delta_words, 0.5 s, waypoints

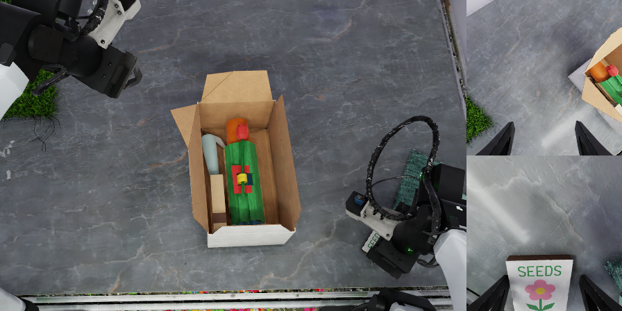R 331 832 150, -5 100 8, 60 -3 80, 79. L -146 614 381, 32 87 37, 83 -7 -56, 66. Camera 850, 5 93 36, 100 -5 0

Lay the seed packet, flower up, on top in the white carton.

R left 3 down 3 near 4 tipnear 1 tipleft 1 close 7 L right 0 tipaway 0 close 1
